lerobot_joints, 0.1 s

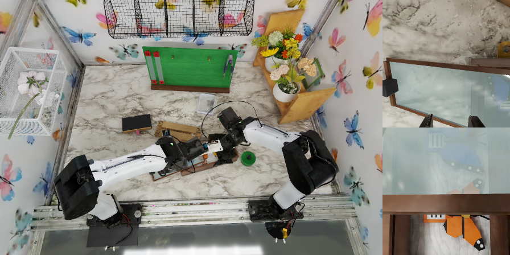R joints 28 97 53 -37 -28 -71, 221 -79 34, -13 48 -87, 97 25 0, 84. L joints -62 91 63 -60 -15 -74, 174 88 86, 25 11 -96, 22 -97 -5, 32. Camera -91 16 901, 45 -1 -89, -3 -100 0
{"right_j1.pos": 27.5, "right_j2.pos": 96.8, "right_j3.pos": 53.4, "right_j4.pos": -37.1, "right_j5.pos": -28.1, "right_j6.pos": -71.3, "right_grip.pos": 89, "left_j1.pos": -61.7, "left_j2.pos": 91.5, "left_j3.pos": 63.3, "left_j4.pos": -60.5, "left_j5.pos": -14.6, "left_j6.pos": -73.6, "left_grip.pos": 34}

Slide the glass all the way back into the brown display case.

{"right_j1.pos": 27.5, "right_j2.pos": 96.8, "right_j3.pos": 53.4, "right_j4.pos": -37.1, "right_j5.pos": -28.1, "right_j6.pos": -71.3, "right_grip.pos": 79, "left_j1.pos": -58.7, "left_j2.pos": 79.4, "left_j3.pos": 50.8, "left_j4.pos": -54.1, "left_j5.pos": -13.4, "left_j6.pos": -70.5, "left_grip.pos": 35}
